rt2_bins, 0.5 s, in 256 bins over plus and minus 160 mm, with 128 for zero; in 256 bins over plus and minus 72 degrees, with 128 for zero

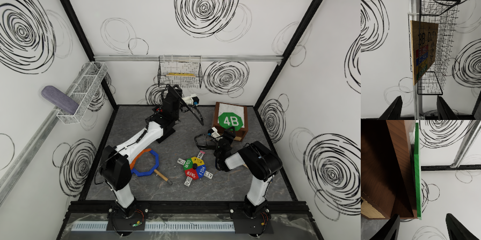R 397 -260 145, 84 -54 0, -1 -2 100, 61. L 485 69 387, 100 -7 -4, -3 1 -100, 49. Camera -137 52 894, 64 -1 -77, 0 -100 1

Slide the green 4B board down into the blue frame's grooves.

0 133 125 127 128 128 128 92 128 128 128 128 128 128 118
